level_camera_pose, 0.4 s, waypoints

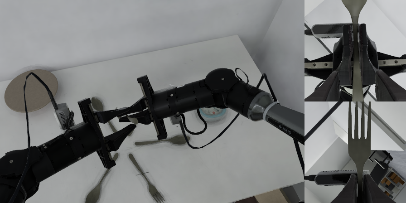R -62 513 280, -93 35 -10, 32 66 -68, 5. L -55 482 254, 77 24 59, -32 -67 67, 33. Camera 770, 0 85 53, 100 0 0
R484628320407535490532566432005 L486621313577524559468433567033

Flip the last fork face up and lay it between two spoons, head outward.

R484629320407536489534565432000 L486621313577524559469433567035
